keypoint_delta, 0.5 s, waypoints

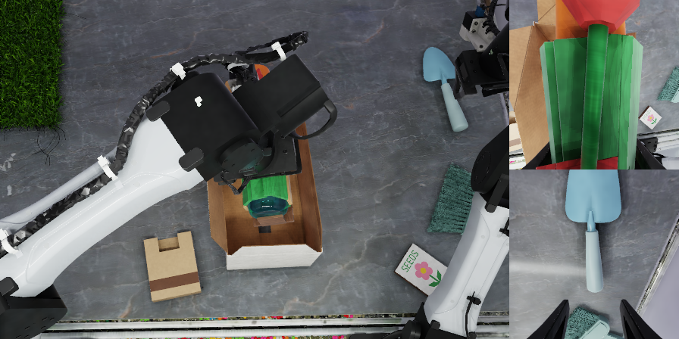R 434 759 452, 1 100 0, 99 -1 13, 54. L 46 620 256, 23 93 27, 96 -26 8, 63. Camera 850, 5 93 36, 100 -5 0

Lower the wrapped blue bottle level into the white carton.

R500502500496499499505500501 L525535500430520502507487507
